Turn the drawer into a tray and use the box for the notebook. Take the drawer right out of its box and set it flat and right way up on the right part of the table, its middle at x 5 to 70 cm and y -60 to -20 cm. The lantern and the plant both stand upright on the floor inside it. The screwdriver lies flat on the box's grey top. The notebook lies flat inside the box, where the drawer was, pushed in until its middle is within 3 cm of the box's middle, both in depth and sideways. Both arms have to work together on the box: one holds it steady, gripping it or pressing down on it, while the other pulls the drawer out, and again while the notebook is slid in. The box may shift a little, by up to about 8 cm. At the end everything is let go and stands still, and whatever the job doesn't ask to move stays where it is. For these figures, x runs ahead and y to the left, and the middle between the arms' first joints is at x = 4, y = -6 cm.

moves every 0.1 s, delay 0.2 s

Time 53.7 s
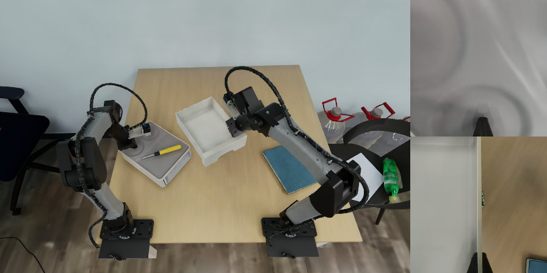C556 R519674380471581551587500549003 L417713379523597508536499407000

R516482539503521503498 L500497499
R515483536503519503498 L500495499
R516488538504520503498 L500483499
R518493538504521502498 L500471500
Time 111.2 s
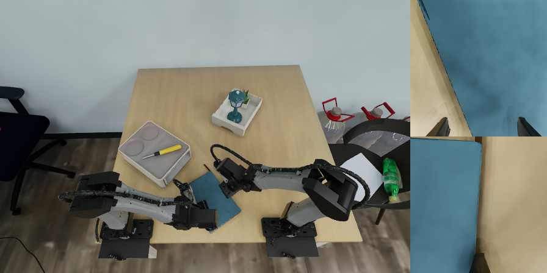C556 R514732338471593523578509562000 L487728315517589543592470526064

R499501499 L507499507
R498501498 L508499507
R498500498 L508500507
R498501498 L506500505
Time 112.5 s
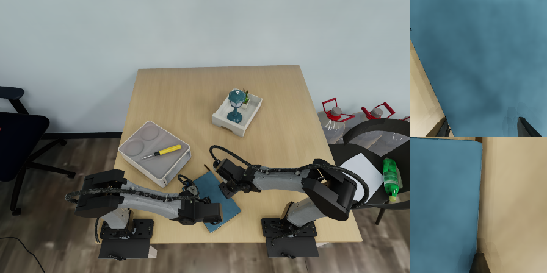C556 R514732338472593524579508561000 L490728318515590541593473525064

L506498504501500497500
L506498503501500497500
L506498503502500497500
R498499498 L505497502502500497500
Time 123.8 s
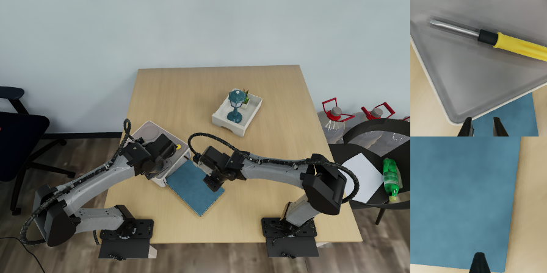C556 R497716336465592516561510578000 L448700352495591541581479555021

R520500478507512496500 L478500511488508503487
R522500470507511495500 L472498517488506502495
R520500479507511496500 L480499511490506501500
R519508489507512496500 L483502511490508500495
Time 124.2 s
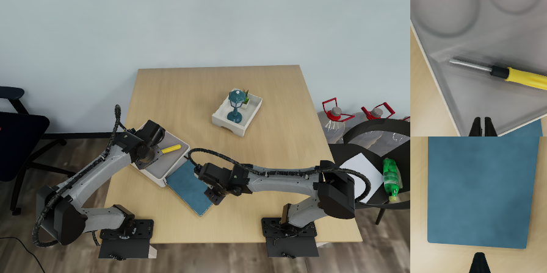C556 R499715324467592518563507578000 L438698359490593537581486557006

R519517493507512496500 L481504514489508500495
R518523489508511496500 L475505520489507499500
R513517494508510498500 L482504515491507499500
R507512504508509501500 L484508515491508498500
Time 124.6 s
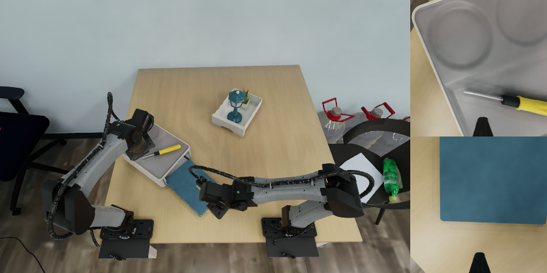C556 R502717314470593520565504576000 L429698366487594531582493557000

R504511512507509501500 L484510518492508498500
R503513513507508501500 L479513524491507498500
R503511512507506500500 L485511518493506497500
R503508512507505500500 L492516515495507496500
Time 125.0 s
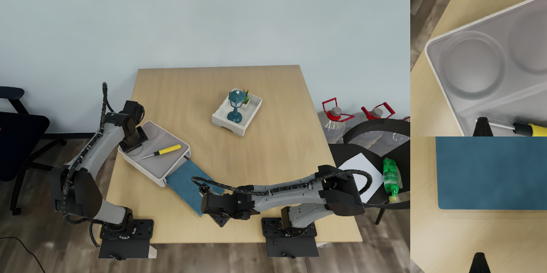C556 R504721311472593521567504574000 L421700373484596525583499556000

R503505512507505499500 L497520511497506496500
R504504512507505499500 L498523511497505495500
R505504511507505499500 L500521506497504495500
R505503511507505499500 L503522501497503495500
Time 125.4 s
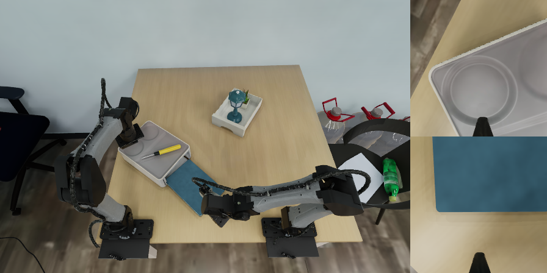C556 R503723311471593522568504573000 L416703379483596522585503553000

R504503510507504499500 L505521499497503495500
R503502509505503499500 L506520498497503495500
R502501506504502499500 L506519498497502495500
R501500503 L506519498497502495500
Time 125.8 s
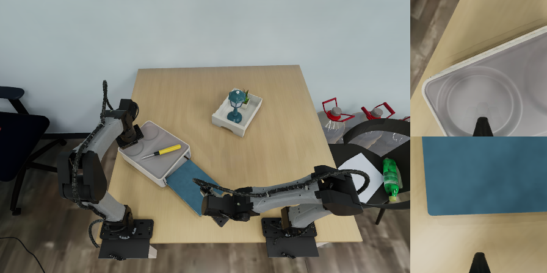C556 R504723312472592526570501571000 L415707380483596522585503552000

L506519497497502495500
L506519497497502495500
L506518497497502495500
L506517497497502495500
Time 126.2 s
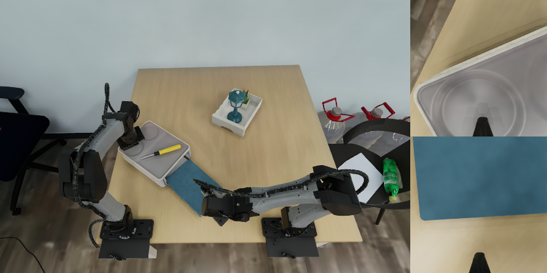C556 R505724314473592530571498570000 L415710380483596523585503552000

L506515497496502495500
L506513497496502495500
L506511496496502495500
L506510496496502495500
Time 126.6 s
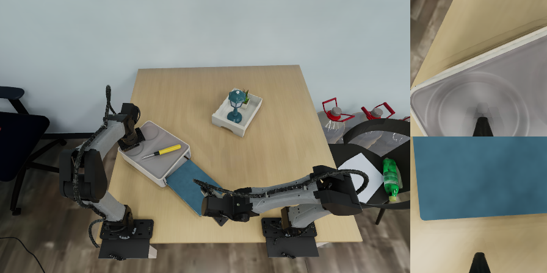C556 R505724314473592530571498570000 L415713380483596523585502552000

L506509496496502495500
L506509495496502495500
L505508495497501496500
L504508496497501496500
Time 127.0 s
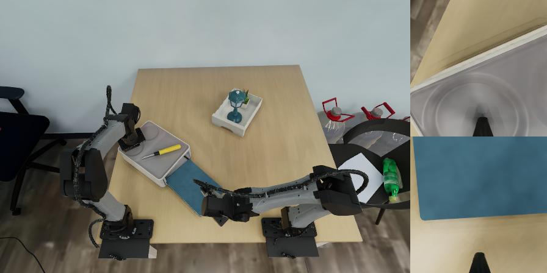C556 R505724314473592530571498570000 L415713381484596523586502552000

L504508496497501497500
L504508496497501497500
L504508496497501497500
L504508496497501497500
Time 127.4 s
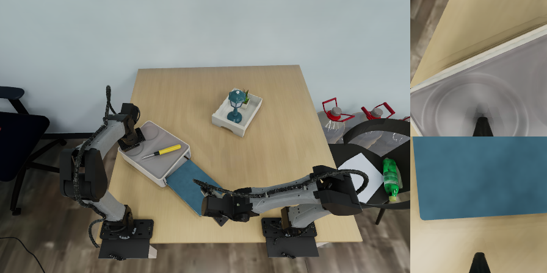C556 R505724314474592530571498570000 L415713381485596523586501551000

L504508496497501497500
L504508495497501497500
L504508496497501497500
L504508495497500497500
R499510503499497501500 L504508495497500497500
R498520506499495501500 L504508495497500497500
R499523506500496501500 L504508496497500497500
R499521505 L504508496497500497500
R495511503500498502500 L504508495497500497500
R493506504500499503500 L504508496497500497500
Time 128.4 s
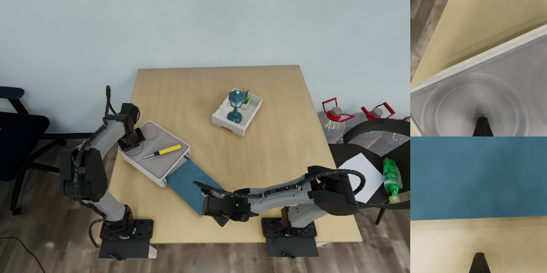C556 R506729314475593528569498572000 L415713381485596523586501551000

R489504510 L504508495497500497500
R485503515 L504508495497500497500
R482500520501498502500 L504508495497500497500
R478493521501496503500 L504508495497500497500
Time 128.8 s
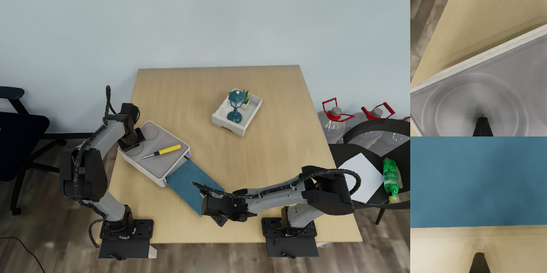C556 R504732315474593527568498573000 L415713381485596523586501551000

R477491524501494504500 L504508496497500497500
R479493525501493503500 L504508495497500497500
R479495525501492503500 L504508495497500497500
R477493525502493505500 L504508495497500497500
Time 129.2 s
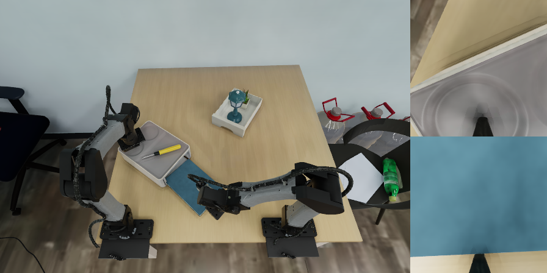C556 R501732321475593525567498574000 L415713381485596523586501551000

R477492522502494506500 L504508496497500497500
R478492519503495506500 L504508496497500497500
R478493518503496506500 L504508495497500497500
R478493517503496507500 L504508495497500497500
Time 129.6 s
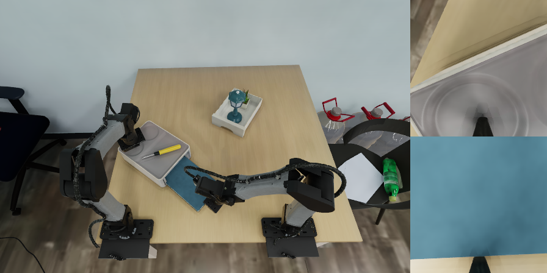C556 R499733326476594522563498578000 L415713381485596523586501551000

R479493518503497507500 L504508495497500497500
R479493517503498507500 L504508495497500498500
R480493516503498507500 L504508495497500498500
R481494515503499507500 L504508495497500497500
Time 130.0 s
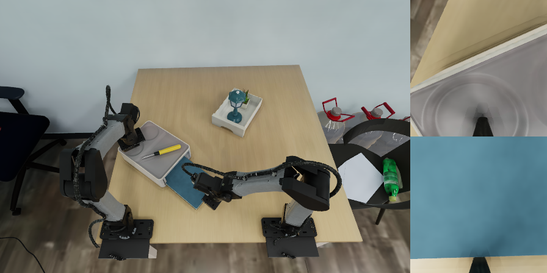C556 R497733329475594521560498580000 L415713381485596523586501551000

R483494514503499507500 L504508495497500497500
R484494513503499506500 L504508495497500497500
R485494511503500506500 L504508495497500498500
R486494511503500506500 L504508495497500498500
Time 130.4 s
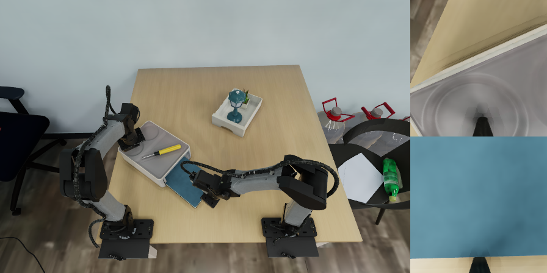C556 R496733330474594521559498581000 L415713381485596523586501551000

R486494510503500506500 L504508495497500497500
R486494510503500506500 L504508495497500497500
R487494509502501506500 L504508495497500497500
R490495507502501505500 L504508495497500498500
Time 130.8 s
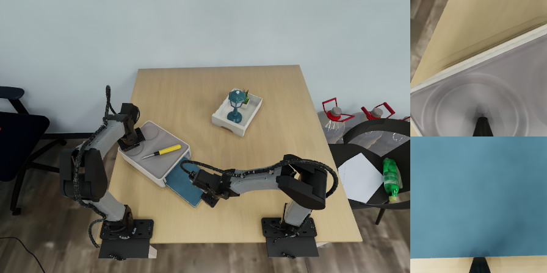C556 R495733331473594521559498581000 L415713381485596523586501551000

R492495505502500504500 L504508496497500498500
R495496502 L504508495497500497500
R498497501 L504508495497500498500
R500498500 L504508495497500497500
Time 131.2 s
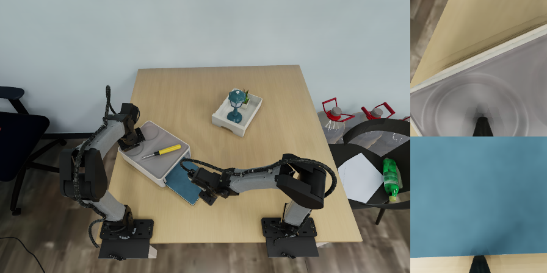C556 R493732333470592523559499581000 L415713381485596523586501551000

L504508495497500497500
L504508495497500498500
L504508495497500498500
L504508496497500498500
L504508495497500497500
R491498508 L504508495497500498500
R482498515501500501500 L504508495497500498500
R474499522505500507500 L504508496497500498500
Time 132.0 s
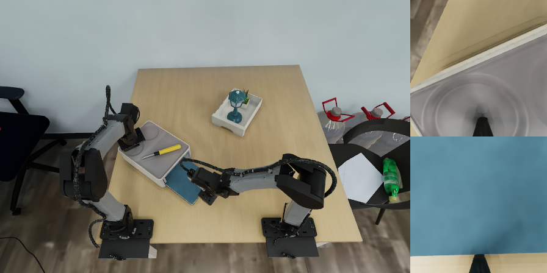C556 R492732333469592523559500581000 L415713381485596523586501551000

R473503523508500511500 L504508495497500498500
R473504522510499515500 L503508495497500497500
R471504522512499517500 L503508495497500498500
R471505522513500519500 L504508495497501498500
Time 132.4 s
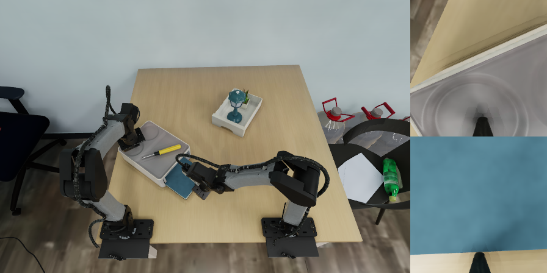C556 R484730340461588529559500581000 L415713381485596523586501551000

R471503522514500521500 L504507495497501498500
R471503522515500522500 L503507495497500498500
R471501522515500522500 L503508495497500498500
R479501517511500517500 L503507495497500498500
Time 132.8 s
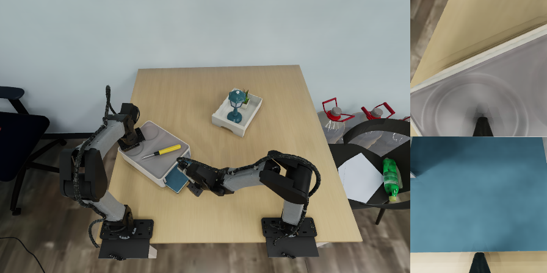C556 R475730346446574539558500581000 L415713381485596523586501551000

R482498515508500512500 L504507495497501498500
R485497513505500508500 L504507495497501498500
R486501512503500505500 L503507495497500498500
R486503510502500504500 L503507495497500498500
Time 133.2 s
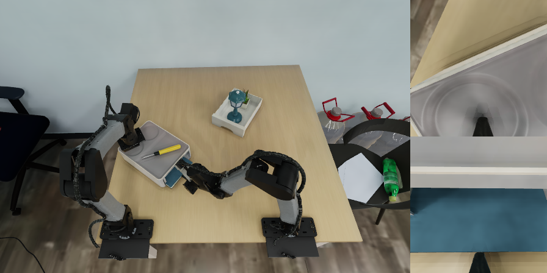C556 R468730352436561547558499581000 L415713381485596523586501551000

R490503507501500503500 L503507495497500498500
R493505506 L503507495497501498500
R495508505 L503507495497501498500
R495510505 L504507495497500498500
